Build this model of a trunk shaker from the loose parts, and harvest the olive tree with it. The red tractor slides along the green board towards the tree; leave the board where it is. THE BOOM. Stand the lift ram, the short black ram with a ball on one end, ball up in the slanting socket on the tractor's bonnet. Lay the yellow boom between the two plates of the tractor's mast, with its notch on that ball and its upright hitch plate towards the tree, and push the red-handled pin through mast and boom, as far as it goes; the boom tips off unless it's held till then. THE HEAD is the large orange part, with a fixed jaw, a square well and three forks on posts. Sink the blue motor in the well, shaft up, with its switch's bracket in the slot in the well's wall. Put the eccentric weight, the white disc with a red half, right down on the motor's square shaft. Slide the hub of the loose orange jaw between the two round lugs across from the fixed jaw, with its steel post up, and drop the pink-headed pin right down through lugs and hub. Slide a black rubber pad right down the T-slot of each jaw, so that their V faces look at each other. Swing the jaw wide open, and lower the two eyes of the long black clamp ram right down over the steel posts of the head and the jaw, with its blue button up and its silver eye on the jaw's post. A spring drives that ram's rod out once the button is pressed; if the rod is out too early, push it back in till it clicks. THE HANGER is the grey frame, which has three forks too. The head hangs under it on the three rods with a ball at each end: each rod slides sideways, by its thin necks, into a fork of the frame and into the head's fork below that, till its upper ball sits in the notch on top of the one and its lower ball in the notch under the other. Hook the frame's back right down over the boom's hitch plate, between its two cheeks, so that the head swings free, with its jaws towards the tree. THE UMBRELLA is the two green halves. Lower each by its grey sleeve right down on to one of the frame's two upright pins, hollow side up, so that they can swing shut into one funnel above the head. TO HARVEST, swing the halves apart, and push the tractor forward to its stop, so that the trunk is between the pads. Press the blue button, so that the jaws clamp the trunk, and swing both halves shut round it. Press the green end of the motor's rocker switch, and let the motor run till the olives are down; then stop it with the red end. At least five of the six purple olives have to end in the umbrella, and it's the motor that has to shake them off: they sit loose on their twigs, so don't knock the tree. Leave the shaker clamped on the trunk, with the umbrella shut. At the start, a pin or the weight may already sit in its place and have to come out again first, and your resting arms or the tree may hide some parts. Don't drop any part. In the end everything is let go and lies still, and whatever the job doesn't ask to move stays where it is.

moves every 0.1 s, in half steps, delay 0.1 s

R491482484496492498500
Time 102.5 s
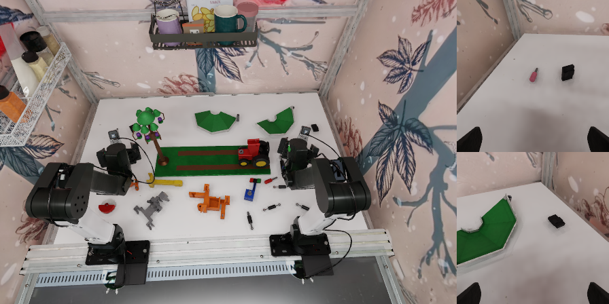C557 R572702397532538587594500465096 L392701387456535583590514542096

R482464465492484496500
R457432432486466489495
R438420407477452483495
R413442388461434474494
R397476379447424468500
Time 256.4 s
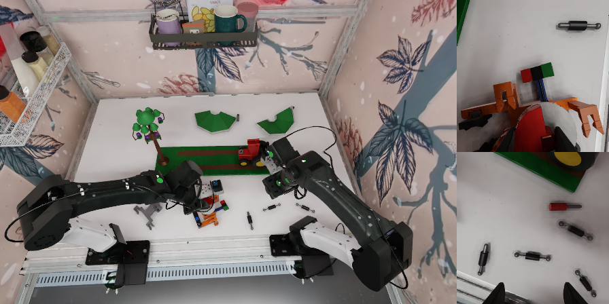C557 R539695342488597522589501546053 L482706332551585513525501403035

L496502504
L496502502
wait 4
L498500502
L498502502
L500504502
L500506502498500504490
L500506502
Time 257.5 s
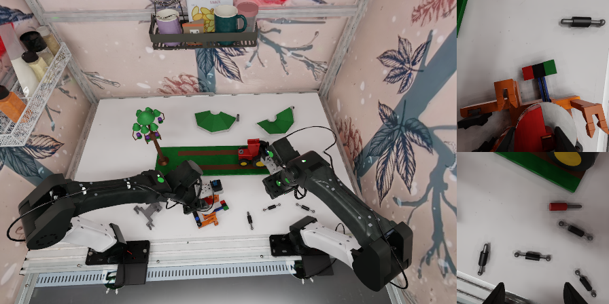C557 R539695342488597522589501546053 L481707332550586513525500403035

L502504502
L502502504
L502504502498498502490
L502506502
L500506502498500504490
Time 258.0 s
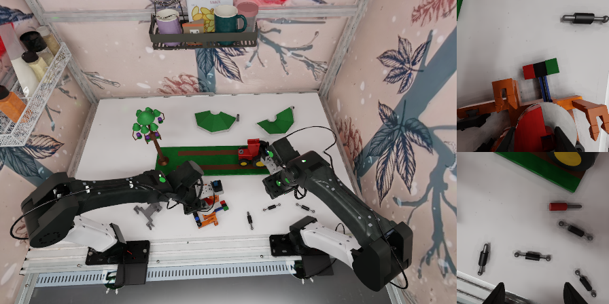C557 R539695342488597522589501546053 L481709332549586512525500403035

L500504502
hold
hold
L502496502
L502496502
L502496502
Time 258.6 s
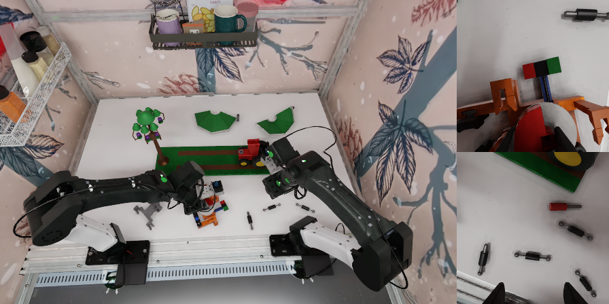C557 R539695342488597522589501546053 L481710332548587511525499403035

L502496502
hold
L502504502
L502510500
L502516500504500498490
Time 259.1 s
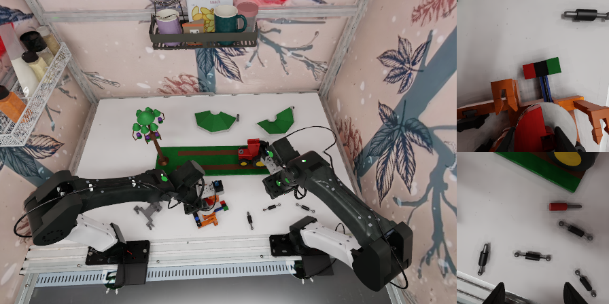C557 R539695342488597522589501546053 L481710332547587511525499403035

L502518500
L500522500
L500526500
L500522500
L502514500
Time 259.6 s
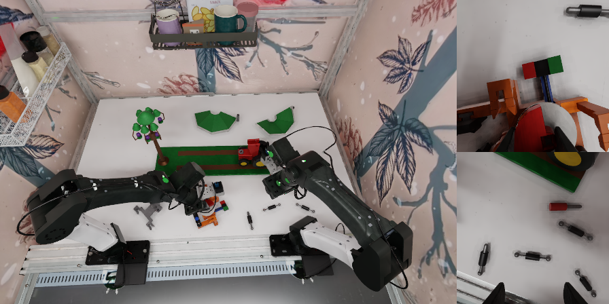C557 R539695342488597522589501546053 L481712332547587511525499403035

L500510500
L500508500
L500508500
L500508500
L500508500
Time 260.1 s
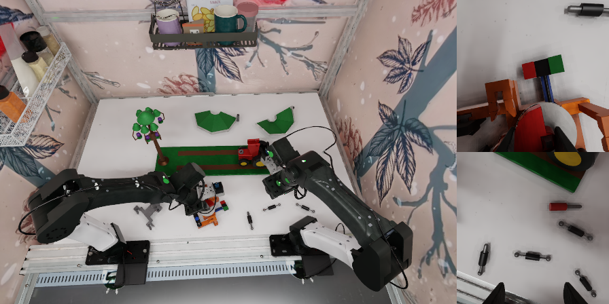C557 R539695342488597522589501546053 L481713332548587512525499403035

L500504500
L498504500
L496504498
L496504498
L496504498
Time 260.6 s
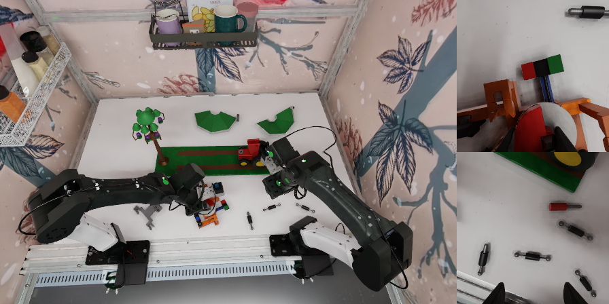C557 R539695342488597522589501546053 L482713333549586513525500403035

L496504498
L496504498
L496504498
L496504498
R522494509502516500500 L496504498500500502514
R543488516504530502500 L496504498500500502510
R581476530508556502500 L496502498500500502506
R607466535512574503500 L496502494
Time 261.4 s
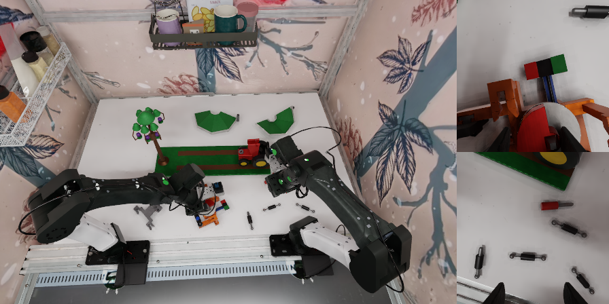C557 R545694345491596525595501533053 L482713333549586514526501403045

R610462537514574503500 L494492494500500498500
R605464533512566501500 L492482494502500496500
R579470526508546500500 L488466491502500494500
R559476523506530500500 L488450493504500492500
R531484515504514500500 L506438492508518500500
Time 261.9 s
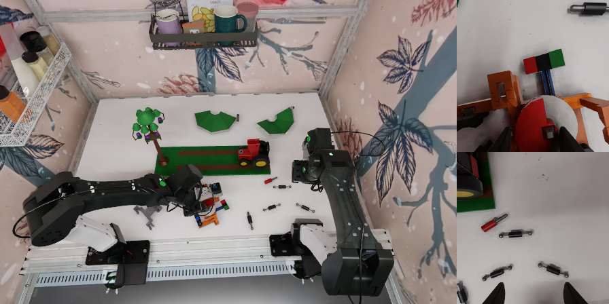C557 R566688351504594534599501488053 L480711332550585516526503404045

R512492509 L521436489514536511500
R502494506 L547446486519558523500
R500492506 L561460483525574531500
R500492506 L561482481526584539500
R500492506 L553492478528588541500
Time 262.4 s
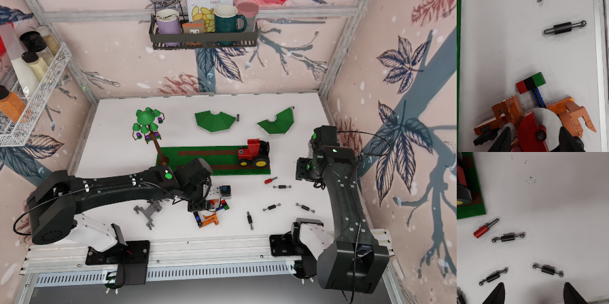C557 R567688351504595532599500485053 L489702330544589510493515401045

R500492506 L553494482530590541495
R500492506 L555494482530590541495
R500494504 L557502483530590541500
L555508482530590543500
L555518482530590543500
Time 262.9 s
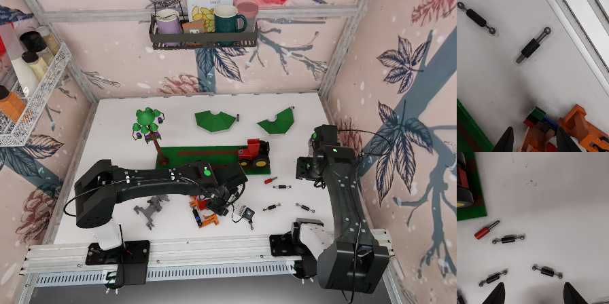C557 R567687352505594534599500486053 L504703327526596509439523425040

L559524485530590543500
L555532486526582541500
L549536488524572537500
L534534492519556531495
L524530493513544525495
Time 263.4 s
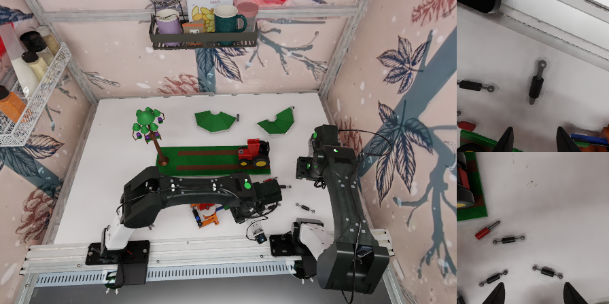C557 R567687352504594534599500486053 L519710323511598516407516466038

L510514498507528516500
L502504502503516512500
L496496502502510508500
L498494500500506506500
L498498498498504504500
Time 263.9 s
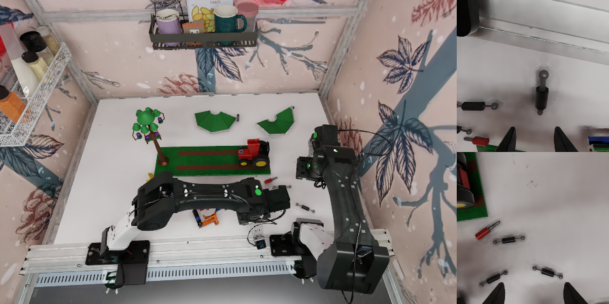C557 R567687352504594534599500486053 L520712324507598520403512477036

L498498496
hold
hold
hold
hold
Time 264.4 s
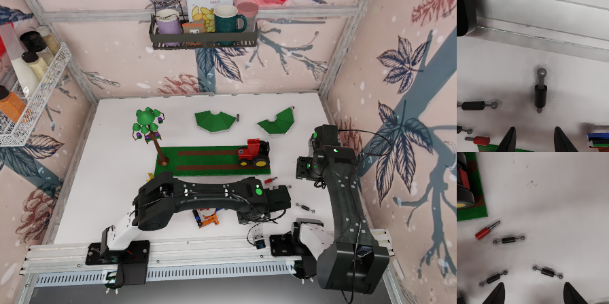C557 R567687352504594534599500486053 L520712323506598519403510479036

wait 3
L498516500498500502500
L496530500498500506500
L496530500498500506500
L496534500498500506500
L500528502498500504500
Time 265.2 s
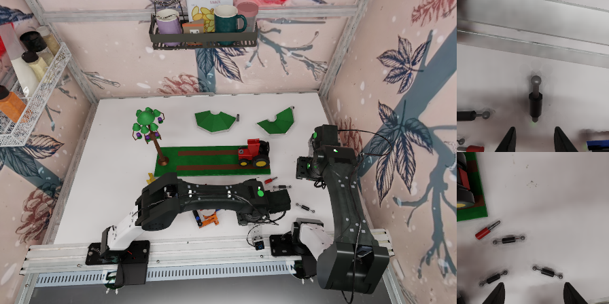C557 R567687352504594534599500486053 L519716323502598519402506479036

L500526502498500504500
L502522502
L504518504
L506514504498498500500
L506516506
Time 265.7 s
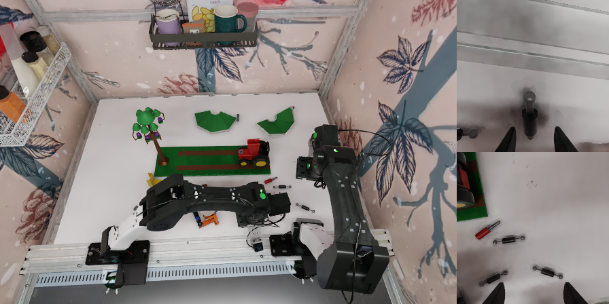C557 R567687352504594534599500486053 L519720323499598518402503479036

L504518506498498502500
L502520504
L502514504
L500508502
L502502502
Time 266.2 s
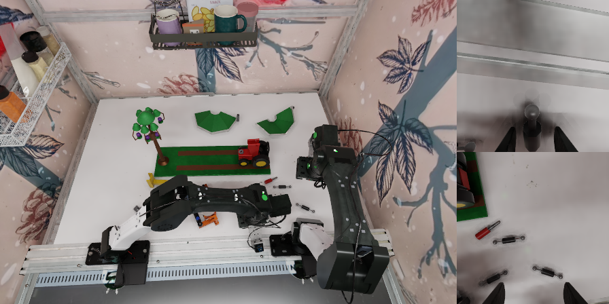C557 R567687352504594534599500486053 L519723323497598517402501479036

hold
L502502504
L502502504
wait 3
L498502504
L496502502
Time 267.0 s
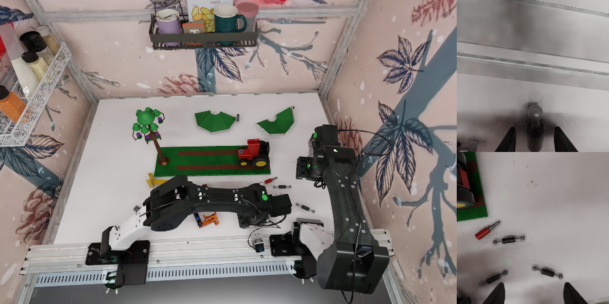C557 R567687352504594534599500486053 L520723323499599517402502479036

L496502502
hold
L496502500
L496502500
L496502500500500502471
L496502500500500502471
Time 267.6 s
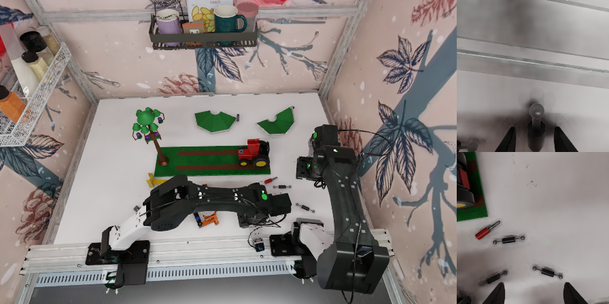C557 R567687352504594534599500486053 L520723323499599517402502479020

L496502500500500502487
L496502500500500502494
L498502498500500502494
L498500500500500502494
L498502500
L498502500
L498500500
hold
L496476504504494498490
L496450510506486492490
L497442528515464477490
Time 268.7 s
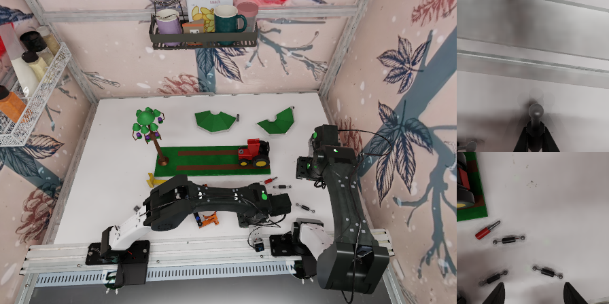C557 R567687352504594534599500486053 L519723323498599517403502478013

L496436546526444461490
L503430562532428445490
L521426573537420434490
L535428578537416424490
L535432578538414420490
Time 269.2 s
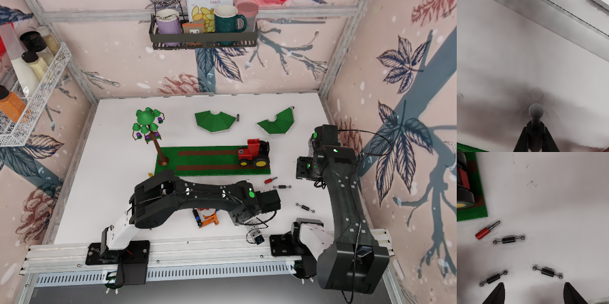C557 R567687352504594534599500486053 L513719330506595531419522446013

L533430578536414418490
L534426580536416414490
L536420580534416407490
L534416582532416405490
L534412582530418401490
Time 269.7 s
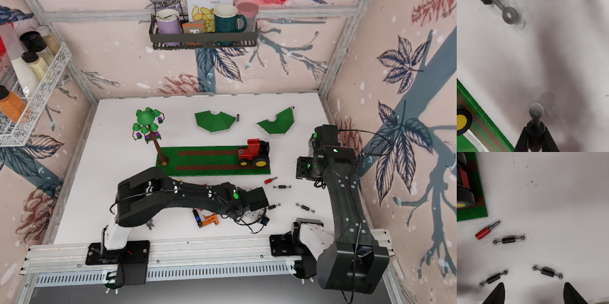C557 R567687352504594534599500486053 L511718340517584551463554424013

L532408582531418399490
L528406579529420397490
L526404579529422395490
L522402579529424391490
L520400581529426389490
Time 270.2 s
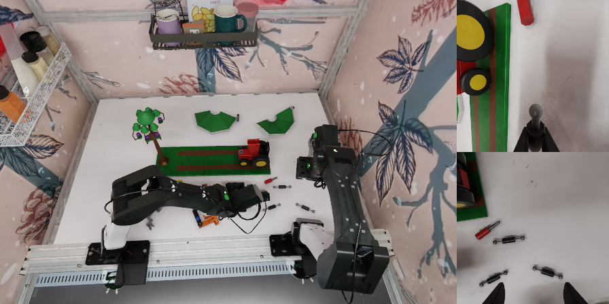C557 R567687352504594534599500486053 L512715351522568570524566428013

L516398581529428387490
L514398579529428385490
L510406579527432385490
L505416576527434387490
L499426576525436389490
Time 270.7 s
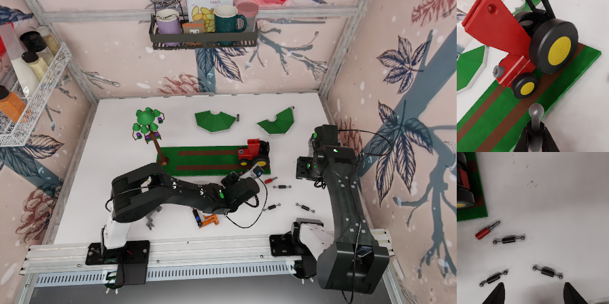C557 R567687352504594534599500486053 L513707364523546586578544455013

L493428576525438389490
L490422578525440387490
L492414582527442383490
L494410586529446385490
L492414586531448387490
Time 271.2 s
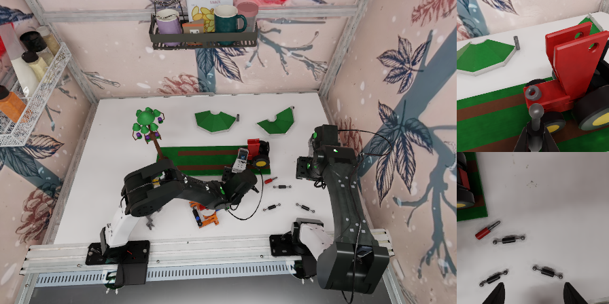C557 R567687352504594534599500486053 L511704378512529595599499488013

L491430562526462415490
L492446538521474441490
L493456524516482461490
L493462526513484469490
L493462526513488473490
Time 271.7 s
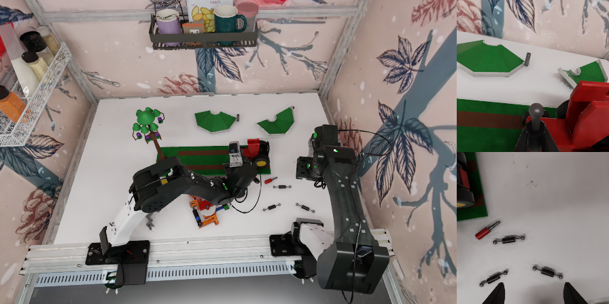C557 R567687352504594534599500486053 L511702383505521598597475501013

L495462526511490474490
L495462526511490476490
L495462526511490476490
L495462526511490476490
L495462526511492476490
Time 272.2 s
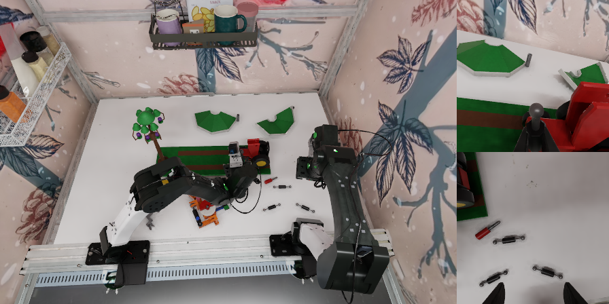C557 R567687352504594534599500486053 L511702383504521598597474501013

L495462526511492476490
L495462526511492478490
L495462526511492478490
L495462526511492478490
L495462526511492478490
L495462526511492478490
L495462526511492478490
L500500500500500500490
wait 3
L498498502
L498492496
L498488490
L498478490
L498464490
L500448492504498494490
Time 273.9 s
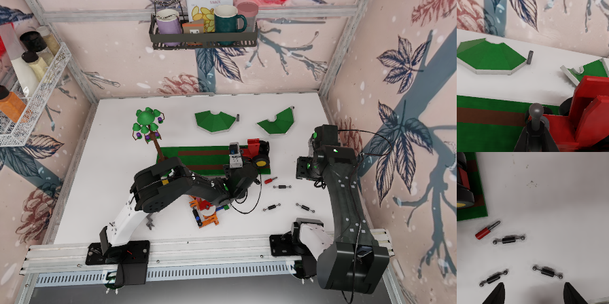C557 R567687352504594534599500486053 L510704383503523597598479502013

L502432494505498488490
L506416510515494471490
L511404527524492451490
L511416527524492453490
L507430524520492461490
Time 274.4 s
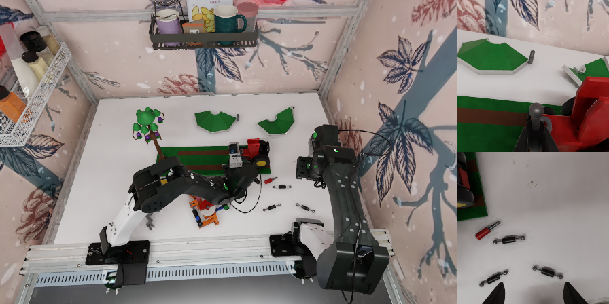C557 R567687352504594534599500486053 L510703383503522597597477502013

L503444520515492469490
L501462512511494478490
L504474508509494482490
L504478508509494484490
L504474508509494484490
